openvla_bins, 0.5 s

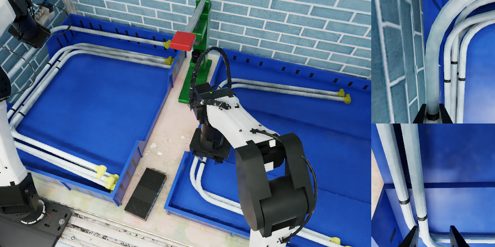R 67 100 800, 0 59 81, 95 25 -19, 36. L -495 -269 941, -21 15 96, 89 43 13, 13. Camera 800, -1 -52 -85

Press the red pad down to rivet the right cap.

127 130 136 129 127 128 97 129 128 129 129 129 128 0
